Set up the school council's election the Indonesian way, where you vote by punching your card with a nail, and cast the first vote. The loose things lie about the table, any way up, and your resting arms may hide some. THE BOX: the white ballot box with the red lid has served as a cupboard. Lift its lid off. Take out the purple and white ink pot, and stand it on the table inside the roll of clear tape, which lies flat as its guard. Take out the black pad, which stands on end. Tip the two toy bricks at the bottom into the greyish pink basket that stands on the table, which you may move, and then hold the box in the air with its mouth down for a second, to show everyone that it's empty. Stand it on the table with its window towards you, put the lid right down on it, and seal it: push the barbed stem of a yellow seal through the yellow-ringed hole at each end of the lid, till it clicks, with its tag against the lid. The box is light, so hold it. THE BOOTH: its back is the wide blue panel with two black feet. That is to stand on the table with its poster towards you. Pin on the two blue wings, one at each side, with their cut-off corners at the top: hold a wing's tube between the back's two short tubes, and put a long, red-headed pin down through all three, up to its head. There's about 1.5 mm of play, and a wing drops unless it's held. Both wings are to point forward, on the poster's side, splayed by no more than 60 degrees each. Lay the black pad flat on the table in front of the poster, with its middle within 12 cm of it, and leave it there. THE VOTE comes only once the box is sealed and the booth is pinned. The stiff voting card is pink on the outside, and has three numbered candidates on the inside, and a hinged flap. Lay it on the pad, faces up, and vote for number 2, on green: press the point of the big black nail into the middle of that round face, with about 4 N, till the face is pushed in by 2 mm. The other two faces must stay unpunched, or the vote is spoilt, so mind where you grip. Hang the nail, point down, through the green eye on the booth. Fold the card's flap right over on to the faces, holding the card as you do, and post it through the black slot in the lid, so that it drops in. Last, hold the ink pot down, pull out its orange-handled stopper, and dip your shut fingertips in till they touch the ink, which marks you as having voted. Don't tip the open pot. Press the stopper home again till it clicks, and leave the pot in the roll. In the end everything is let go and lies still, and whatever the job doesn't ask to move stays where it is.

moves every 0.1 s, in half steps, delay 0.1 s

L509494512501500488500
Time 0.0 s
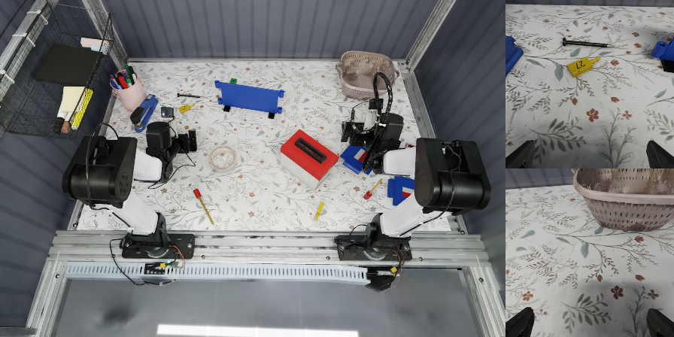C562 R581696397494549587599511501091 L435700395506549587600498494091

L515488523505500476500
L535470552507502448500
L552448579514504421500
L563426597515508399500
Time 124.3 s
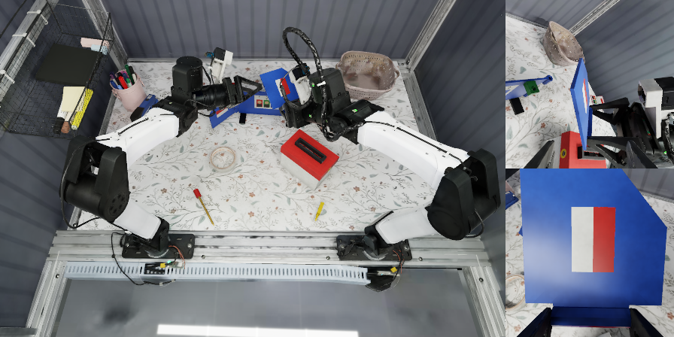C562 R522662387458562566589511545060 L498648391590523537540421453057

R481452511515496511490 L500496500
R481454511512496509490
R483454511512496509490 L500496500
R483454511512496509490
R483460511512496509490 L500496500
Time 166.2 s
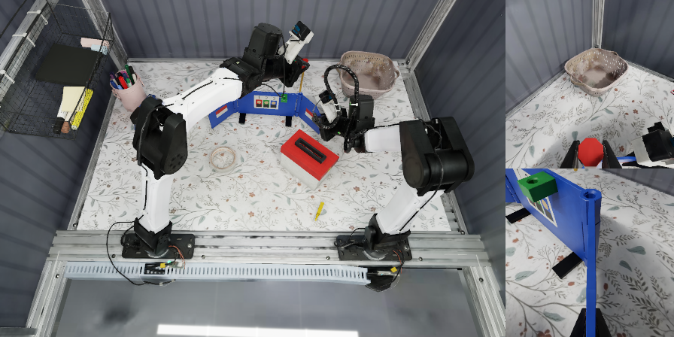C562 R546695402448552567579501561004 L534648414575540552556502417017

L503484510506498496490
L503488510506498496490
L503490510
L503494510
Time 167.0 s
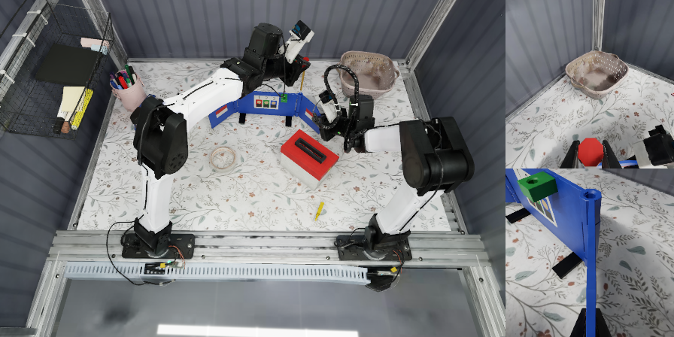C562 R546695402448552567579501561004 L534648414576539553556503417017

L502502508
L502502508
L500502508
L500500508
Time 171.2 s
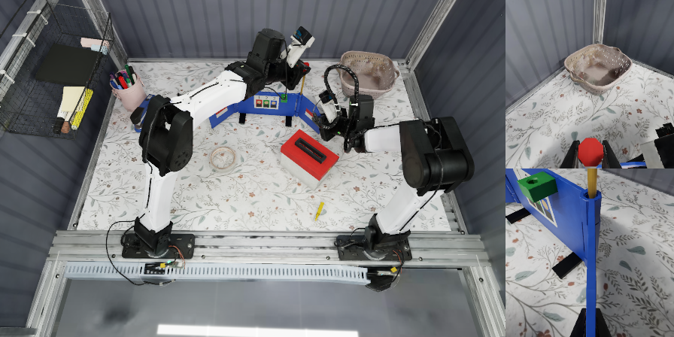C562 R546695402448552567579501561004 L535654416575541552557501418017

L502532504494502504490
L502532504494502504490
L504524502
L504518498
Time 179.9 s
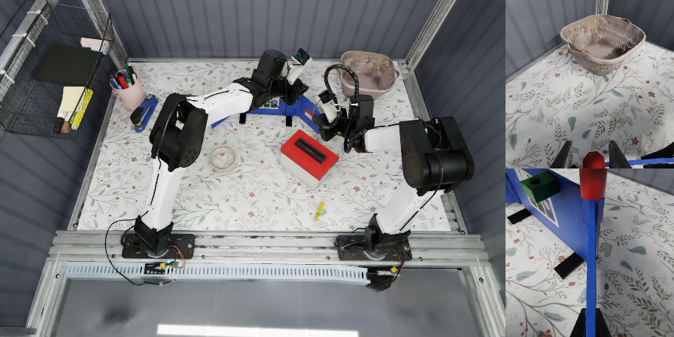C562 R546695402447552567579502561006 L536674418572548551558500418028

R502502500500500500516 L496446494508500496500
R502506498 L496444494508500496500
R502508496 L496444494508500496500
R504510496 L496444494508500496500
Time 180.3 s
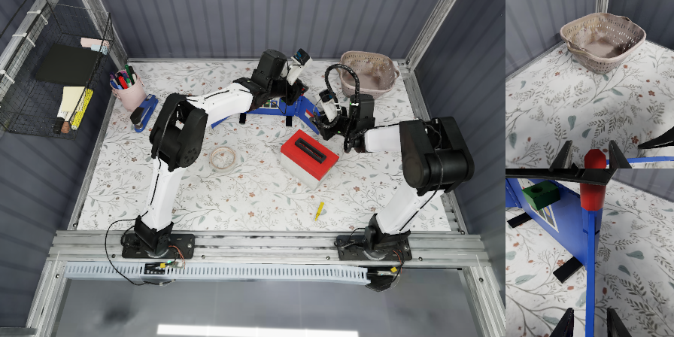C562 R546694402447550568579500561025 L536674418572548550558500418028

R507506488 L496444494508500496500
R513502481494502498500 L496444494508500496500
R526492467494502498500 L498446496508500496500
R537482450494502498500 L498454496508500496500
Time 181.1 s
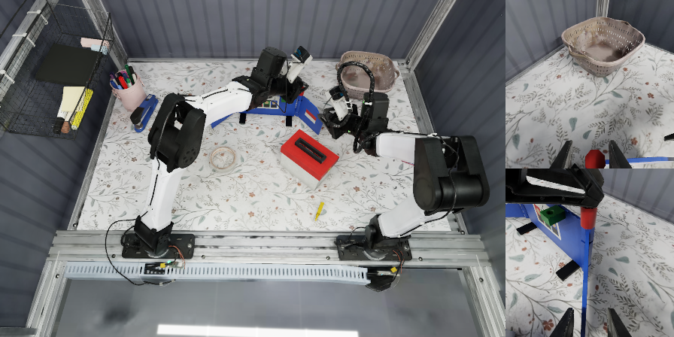C562 R551684398447546571579496561025 L536672418572547551558500418028

R516534457480500499500 L498464494506500496500
R514536461482500499500 L498464494506500496500
R511516471482500499500 L480468495502496500500
R507500478482502499500 L464480494496492502500
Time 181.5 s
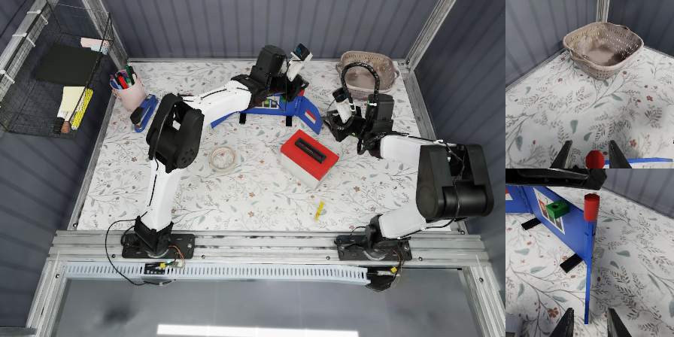C562 R552684395447548570579498562025 L536668418572545552558501419028

R503458480478502497500 L419498488486482509500
R501418484476502495500 L385514484477472515500
R494404468465502490500 L351522478469462520500
R487422441453502482500 L335520476469458520500
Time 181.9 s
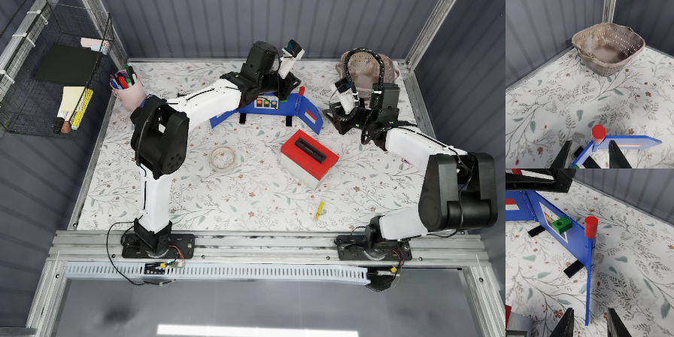C562 R552672395446549568578498562025 L526663414567549556564501423028

R476476415433502473524 L332532461467456520500
R475518403418504466524 L335544448465456520500
R476548393410504457513 L337556444463456520500
R482568391403506449500 L337562446463458520500
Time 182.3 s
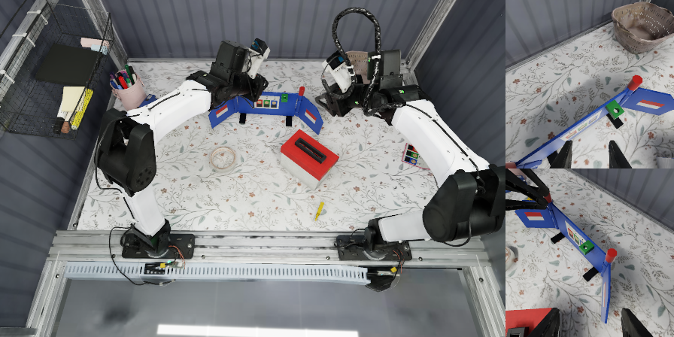C562 R543655390448563557575501566049 L500660408551559562578498438028

R498572376407504435500 L333564454463458520500
R513562363412502424500 L334564458463458520500
R523560361422498420500 L334564460461458520500
R531564364428498418500 L334564458461460520500
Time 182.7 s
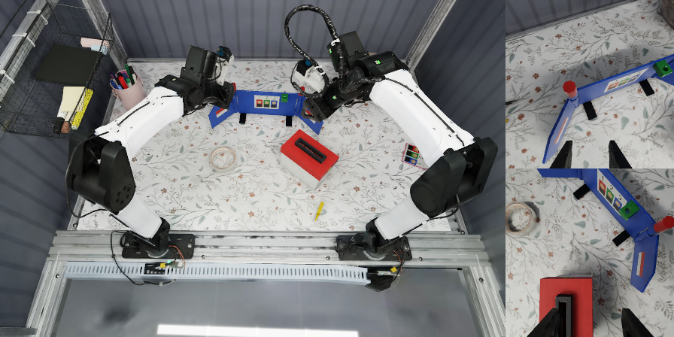C562 R533659378465589529571505570049 L475663402532570563590498457028

R542570388440500429500 L335566446459460518500
R548566413455504442500 L338566434457462516500
R553542443470506457500 L352562419457464514500
R548524461480508471500 L363558413457466512500
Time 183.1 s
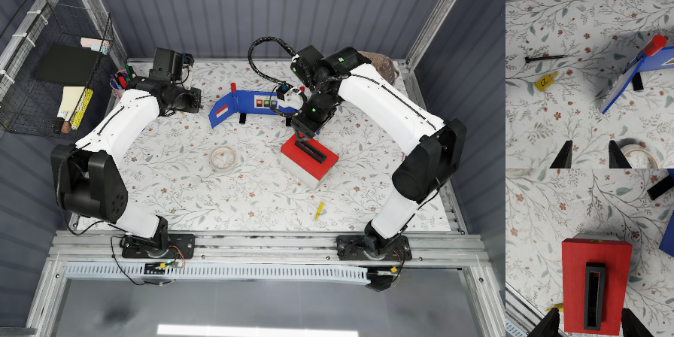C562 R531667366489599507569502573049 L449667397514580558598499479028

R542518468483506477500 L398552419462474508500
R538516468483506479500 L426548430466482506500
R536516468483504481500 L461542450474492505500
R535516470483504481500 L482536465478498503500
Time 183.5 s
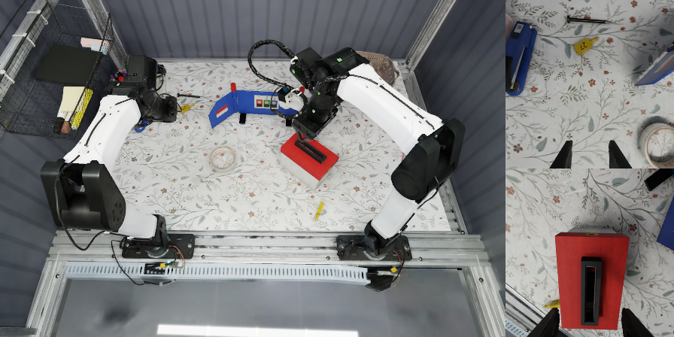C562 R533668365492599507570500572049 L434670389503587550600500494028

R533516470485504483500 L491532474482500503500
R533516470485504483500 L493528480484500503500
R533516470485504483500 L493526482486500503500
R533516470485504483500 L493526484488500503500
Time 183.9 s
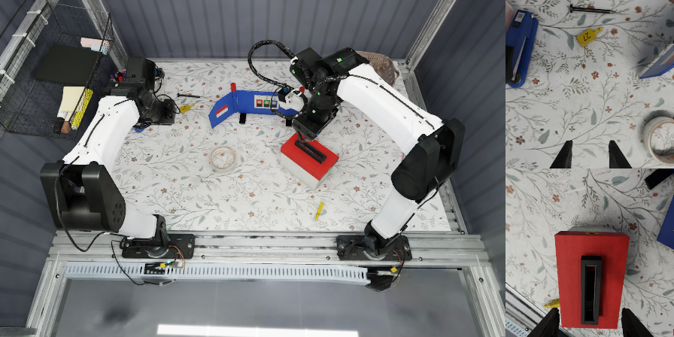C562 R533668365493600507570500572049 L433671387502588547600500494028

R533516472485504483500 L493526484488500503500
R531516472485504485500 L493526484488500503500
R525514477487502487500 L493526484488500503500
R519512481488502491500 L493524486488500503500
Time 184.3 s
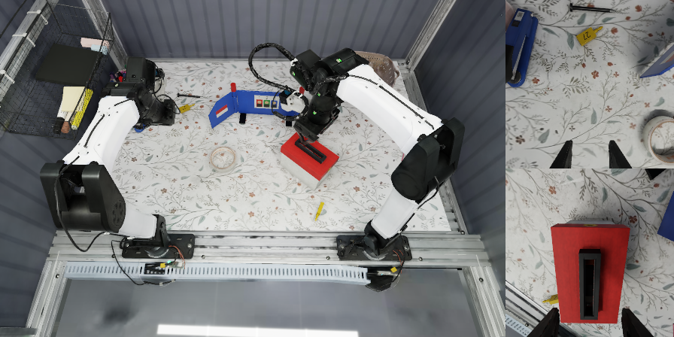C562 R535668364496600505570499571049 L433671387502588547600500494028

R517510483490502491500 L493524486488500503500
R517510483490502491500 L493524486488500503500
R517510483490502493500 L493524486488500503500
R515510483490502493500 L493524486488500503500
R515510483490502493500 L493524486488500501500
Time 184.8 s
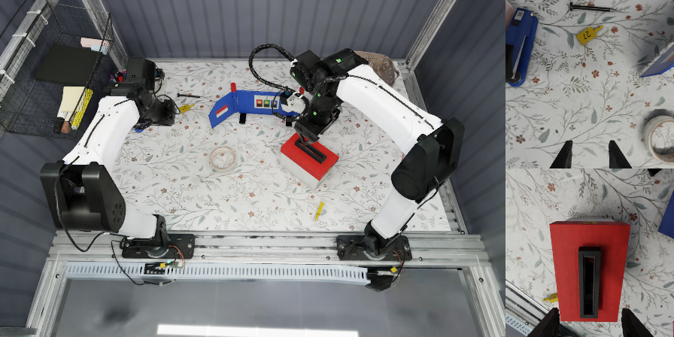C562 R535669364497600504570499571049 L433671387502588547600501494028

R515510483490502493500 L495522490490498501500
R515510483490502493500 L498518494492498500500
R515510483490502493500 L500516496494500500500
R513508485492502492500 L500514498
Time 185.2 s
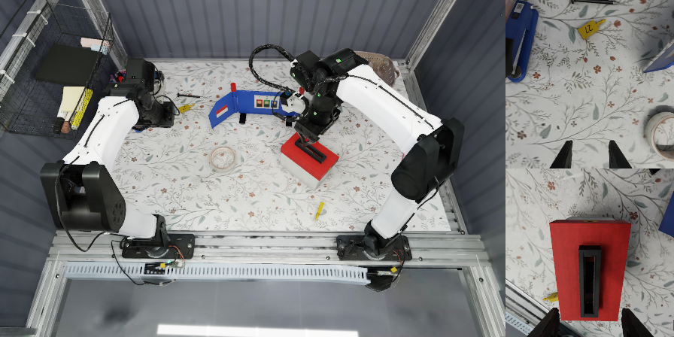C562 R536669363497600503571499571049 L432672385502589545600501494028

R512506491494502494500 L500514498
R508502496 L500514498
R506502498 L500514498
R504502500 L500514498
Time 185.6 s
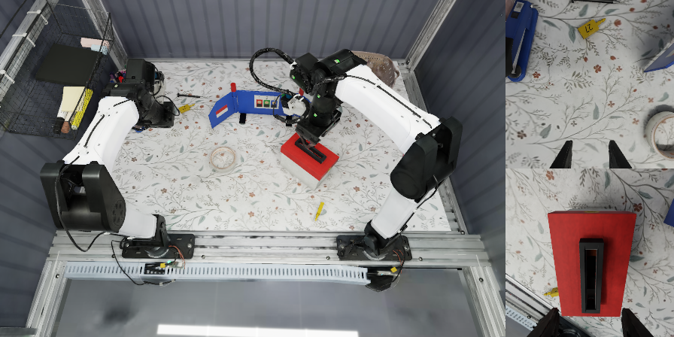C562 R537670362500600500571500570049 L432672385502590544600501494028

R504502500 L500512498
R504500500 L500512498
R504500500 L500512500
R504500500 L500512500
R504512500 L500512500
R504524500 L500510500
R502538502 L500510500
R498540508 L500508500
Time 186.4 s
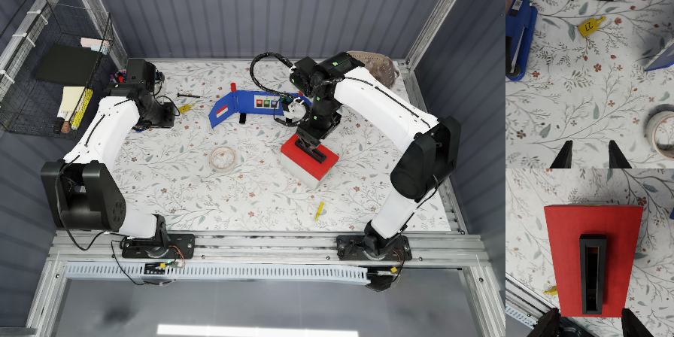C562 R538673360502600498571501570049 L432673385502590544600501494028

R495534512506500504500 L500506500
R493526514508500506500 L500506498
R493512516510500505500 L500504498
R493508516510500505500
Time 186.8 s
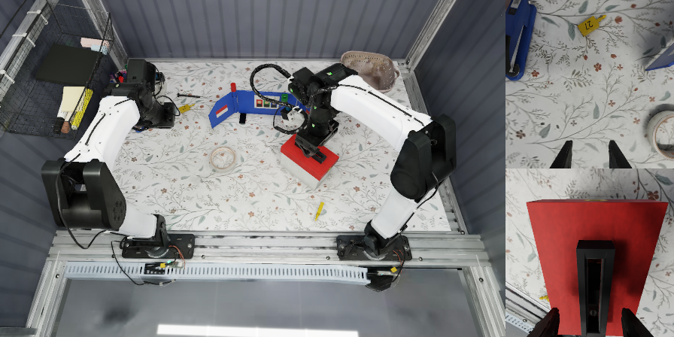C562 R538679360503600496571501570049 L432674385501590543600501494028

R493506514508500506500
R495508512508500506500
R497510510508500504500
R497508510506500504500
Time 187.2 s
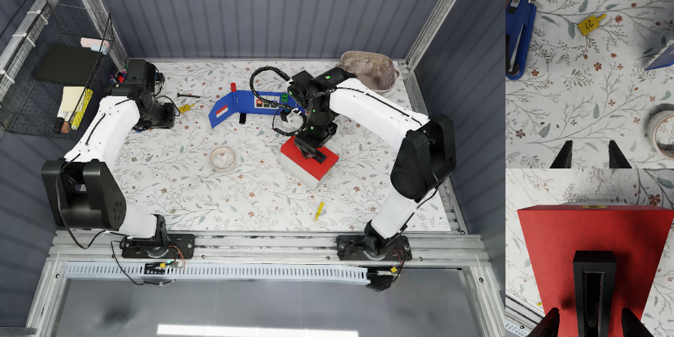C562 R538682360502600497571501570049 L432674385501590543600501494028

R495506512508500506500
R497502512508500506500
R495502510506500504500
R495502510506500504500
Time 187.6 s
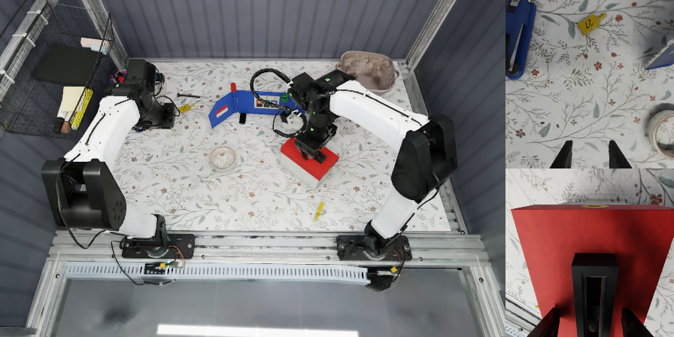C562 R538683360502600497571500570049 L432674385501590543600501494028

R496502508504500504500
R497502510504500504500
R496502508
R494502508
R494502508504500504500
R494502508504500504460
R495502510504500504460
R496500508504500504470
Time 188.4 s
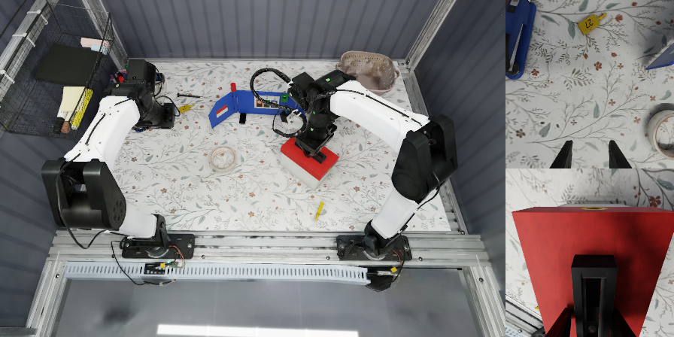C562 R537683361502600498571500570027 L432674385501590543600501494028

R496498508504500504477
R494494506504500504477
R494488508504502504477
R494488508504530504490
R496488508504558504490
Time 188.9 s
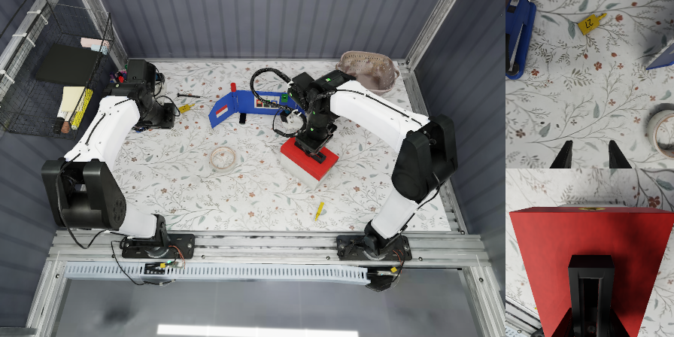C562 R538683361502600498572500570023 L432674385501590543600501494028

R494490508504574504490
R496490508504580504490
R496490508504582504490
R496490508504582504490
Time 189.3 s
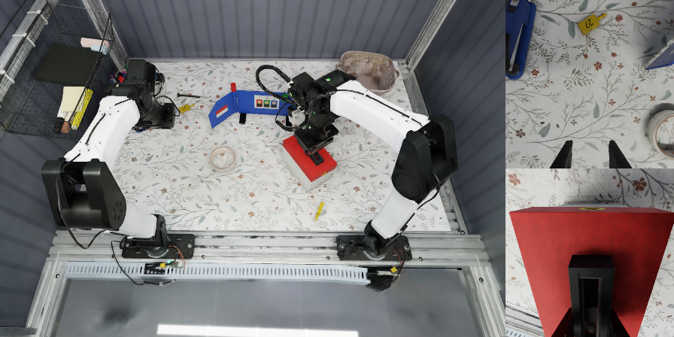C562 R537683361501600498590500544023 L432674385501590543600501494028

R496490508504582504490
R496490508504582502490
R496490508504582502490
R496490508504582502490
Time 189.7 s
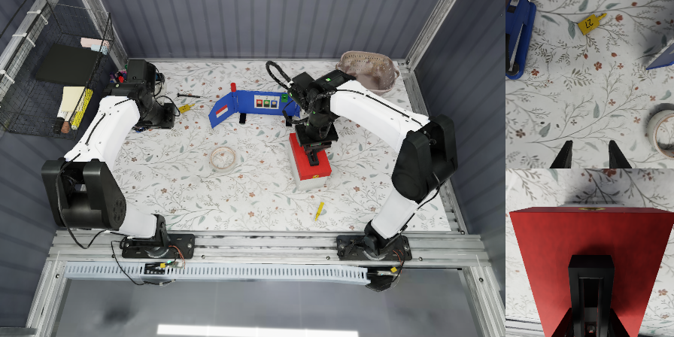C562 R537683361501600497600500508023 L432674385501590543600501494028

R496490508504582502490
R498490508504582502490
R498490508504582502490
R498490508506582502490
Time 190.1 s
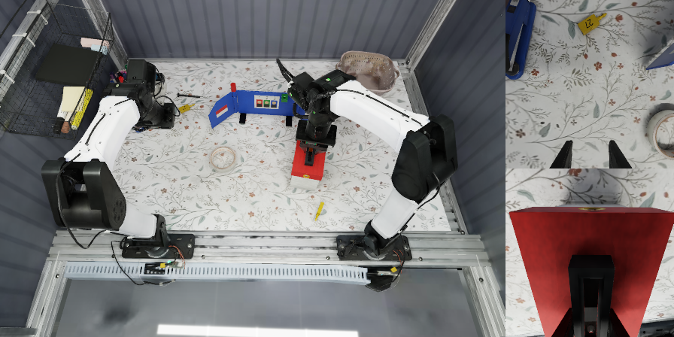C562 R537683362500600497596499470023 L432674385501590543600501494028

R498490508506582502490
R498490508506582502490
R501490510506582502490
R501490510506582502490
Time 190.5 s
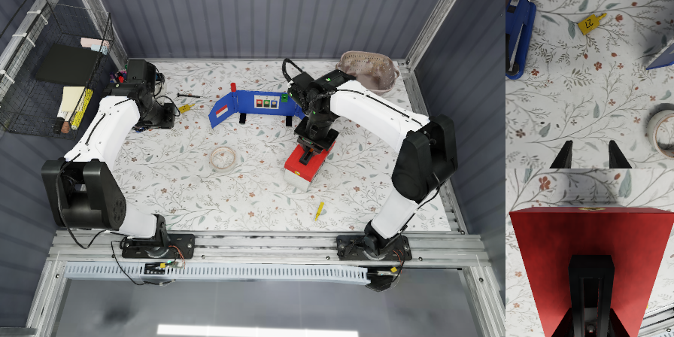C562 R537683362499600497578499437023 L432674385501590543600501494028

R501490510506582502490
R501490510506584502490
R500490508506586502490
R500490508504590502490
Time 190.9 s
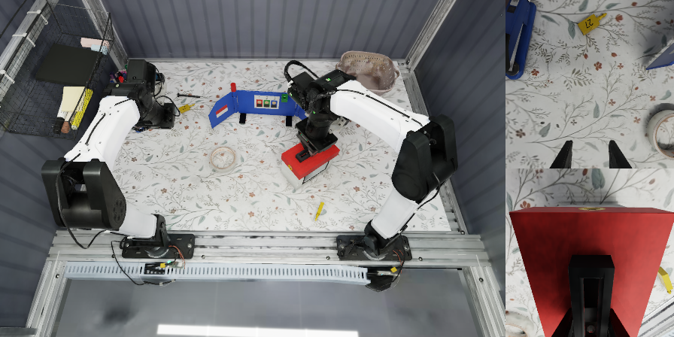C562 R538683362499600498549499413023 L432674385501590543600501494028

R502490508504570500490
R502490508504550500490
R500486508504528500490
R502482508504514500490
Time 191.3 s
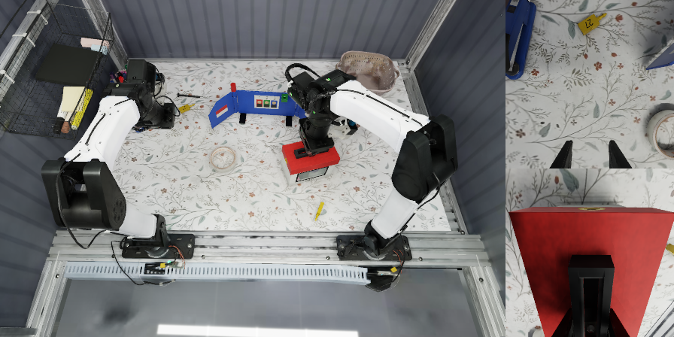C562 R538683363498600498520499402023 L432674385501590543600501494028

R502470508504506500490
R502456508
R502442506
R502436506
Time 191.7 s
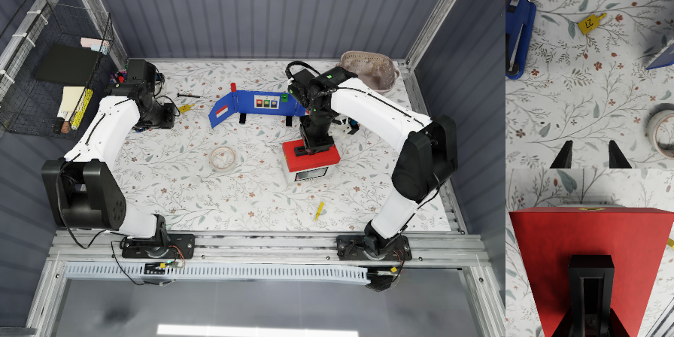C562 R538680363498600499516499401023 L432674385501590543600501494028

R504446504
R506458502
R508476496
R508486498
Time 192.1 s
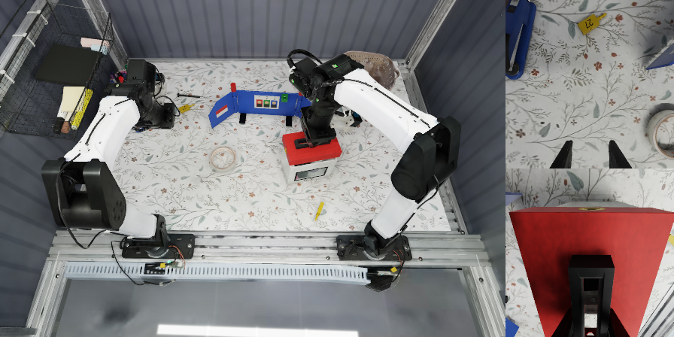C562 R537673364497600500516501401023 L432674385501590543600501494028

R506488500
R504488504
R502488504
R502488506
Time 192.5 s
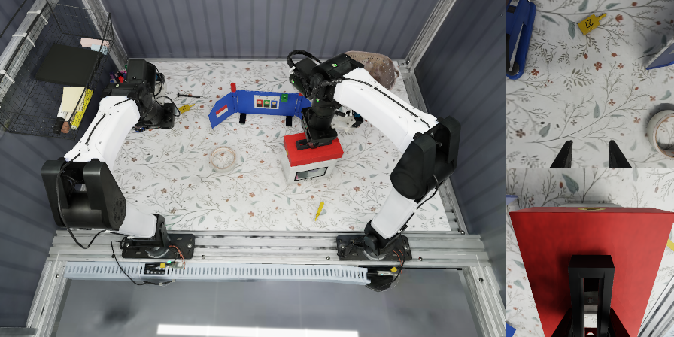C562 R538673363498600499516499401023 L432674385501590543600501494028

R502488506
R502488506
R502488506
R502488506
R502490504
R502494502
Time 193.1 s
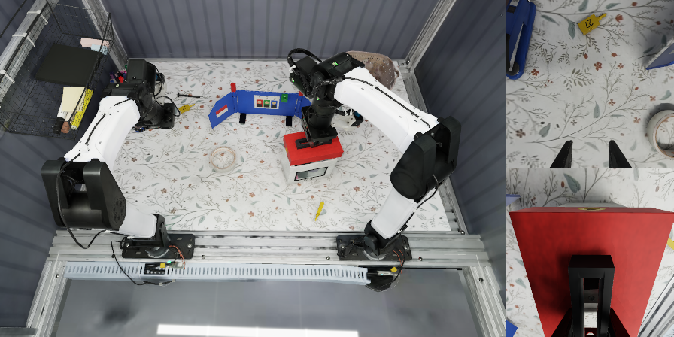C562 R538672363498600500515500401023 L432674385501590543600501494028

R504498502
R504498502
R502498502
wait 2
R502498504
R502498504
hold
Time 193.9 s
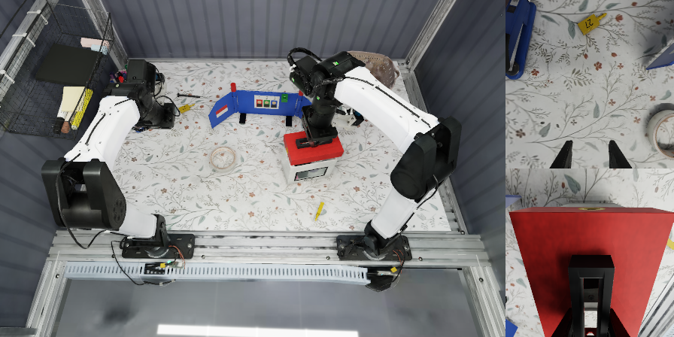C562 R538671363498600499515500401023 L432674385501590543600501494028

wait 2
R506482506506500502490
R510464509512500505490
R523422521525502513490
R537388528535504518490
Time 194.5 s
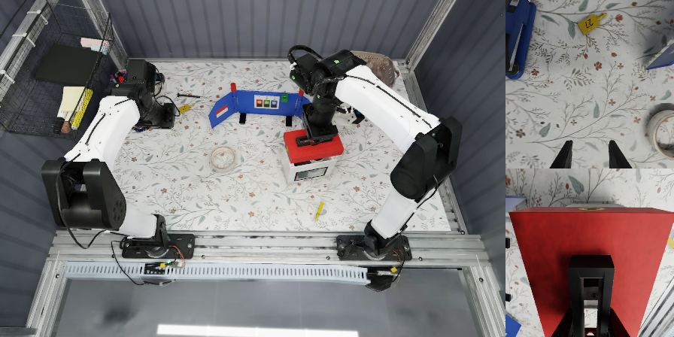C562 R538669365497600502515502401023 L432674385501590543600501494028

R564380547539508518490
R585394558537508512490
R602436571524510503490
R606468581516508497490
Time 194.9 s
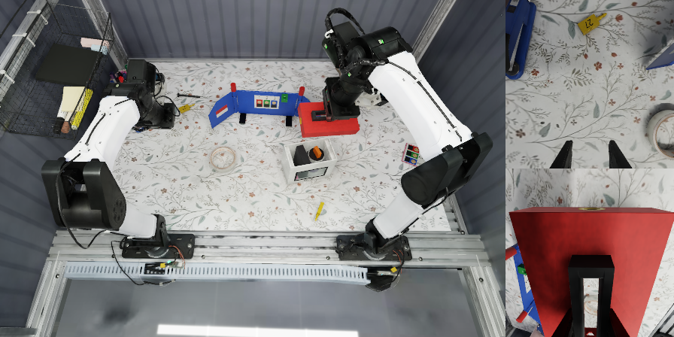C562 R549652373490597521504522402023 L432674385501590543600501494028

R609492589510508493490
R609510595506506492490
R597532589502504494490
R584546582500502494490
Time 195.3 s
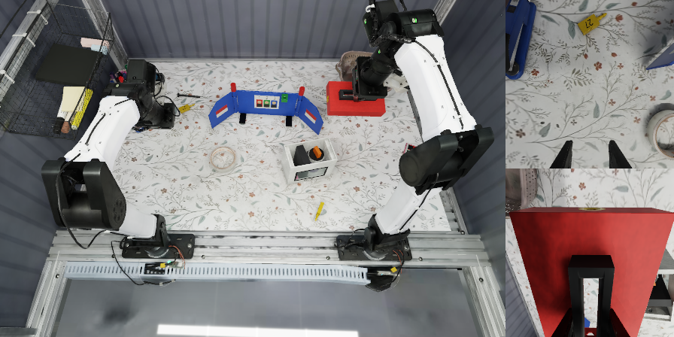C562 R569651387495597525494524403023 L432674385501590543600501494028

R564572569496500496490
R551590565494500498490
R537618554488498499490
R526646543482498499490
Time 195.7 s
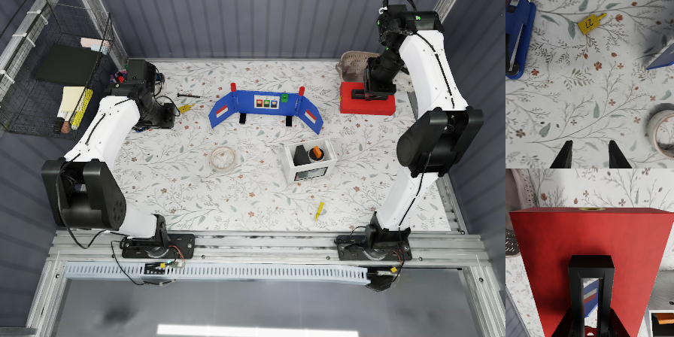C562 R580663396499598518489517402023 L432674385501590543600501494028

R520656535480496501490
R518654533480496501490
R516618531488498501490
R511590525494498500490
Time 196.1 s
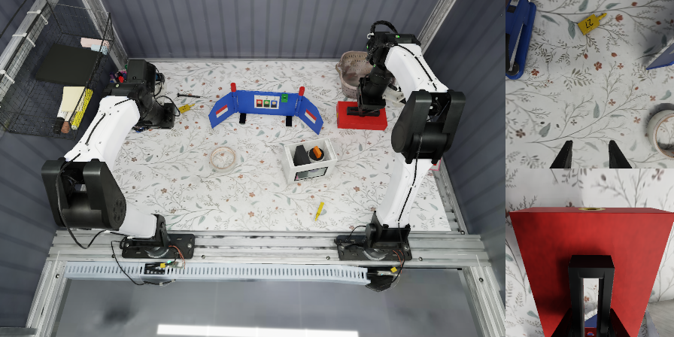C562 R584687400499600502488502401023 L432674385501590543600501494028

R507548516
R505524510
R504512506
R504512502
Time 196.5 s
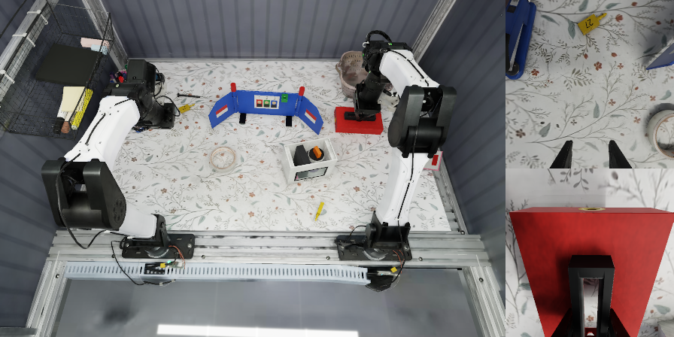C562 R584694402499600500488500401023 L432674385501590543600501494028

R504512500
R504512500
R504512500
R504512500
R504512500
R504512500
R502512498
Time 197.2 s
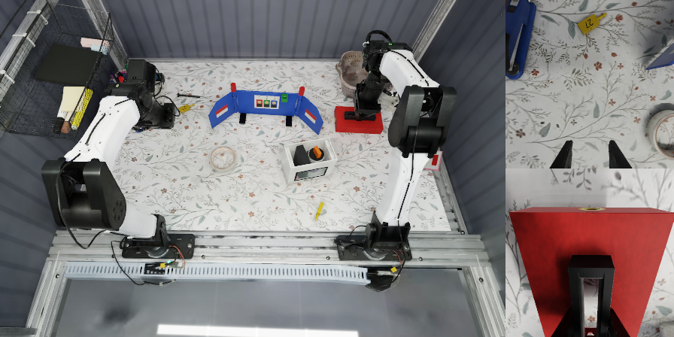C562 R585695403499600501488501401023 L432674385501590543600501494028

R500508498
hold
hold
hold
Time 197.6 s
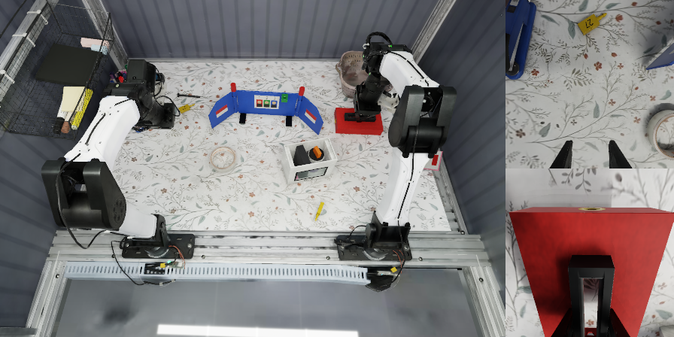C562 R585696402499600501489501401023 L432674385501590543600501494028

hold
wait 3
R498506502
R498514502
R496528502500498502490
